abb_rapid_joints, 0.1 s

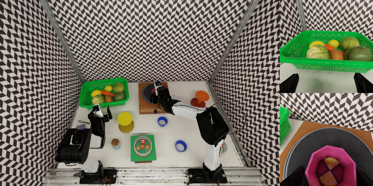R joints 32 113 74 7 14 8, 493 -48 138, 83 22 -52, 26 -97 0, 81. L joints -2 90 13 69 -13 -2, 371 334 128, 97 20 -16, 20 -98 1, 93. Camera -111 55 892, 63 1 -77, 0 -100 -2
T_ROB_R: MoveAbsJ [31.6,112.5,74.4,7.0,13.5,8.4], vmax, fine, tool0;
T_ROB_R: g_MoveTo 81.0;
T_ROB_L: MoveAbsJ [-1.7,90.0,13.2,68.7,-12.7,-2.4], vmax, fine, tool0;
T_ROB_L: g_MoveTo 93.4;

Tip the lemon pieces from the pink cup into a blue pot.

T_ROB_R: MoveAbsJ [31.1,113.1,74.7,8.6,13.4,8.1], vmax, fine, tool0;
T_ROB_R: g_MoveTo 78.7;
